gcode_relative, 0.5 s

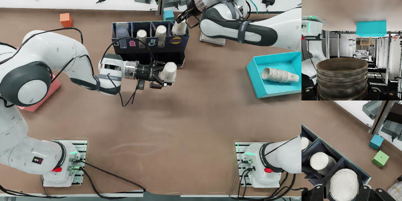R 646 -89 316, 35 31 -88, 66 -75 0, 51. L 360 -38 236, -15 -99 0, 99 -15 0, 74. Camera -34 79 1033, 32 -2 -95, 0 -100 2

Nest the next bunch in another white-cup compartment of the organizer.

T1 G91 G1 X0.5 Y0.6 Z-25.5 A-0.4 B0.4 C0.0 S11.2
T2 G91 G1 X0.3 Y-0.2 Z-0.7 A0.0 B0.0 C0.0 S33.4
